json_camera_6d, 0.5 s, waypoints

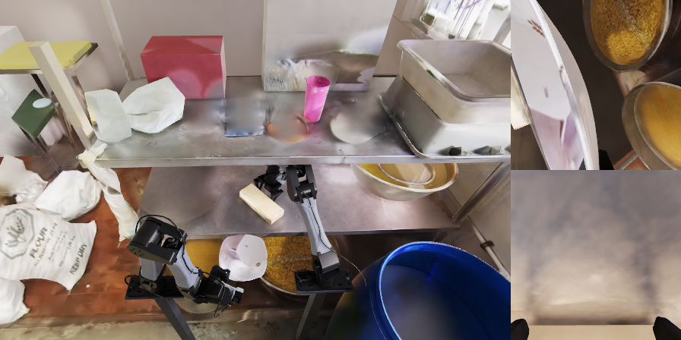R 51 120 1328, -18 80 57, 66 53 -53, 92. L -111 407 1086, 43 -6 90, -38 89 25, 5. Camera 1036, 0 -71 -70
{"right": {"position": [0.051, 0.120, 1.328], "rotation": [0.726, -0.278, 0.629, 0.663, 0.527, -0.532], "gripper": 0.092}, "left": {"position": [-0.111, 0.407, 1.086], "rotation": [0.816, 0.452, -0.360, -0.384, 0.890, 0.245], "gripper": 0.005}}

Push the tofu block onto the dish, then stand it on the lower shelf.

{"right": {"position": [0.056, 0.117, 1.312], "rotation": [0.702, -0.272, 0.658, 0.690, 0.487, -0.534], "gripper": 0.092}, "left": {"position": [-0.111, 0.407, 1.086], "rotation": [0.816, 0.453, -0.358, -0.386, 0.889, 0.245], "gripper": 0.000}}
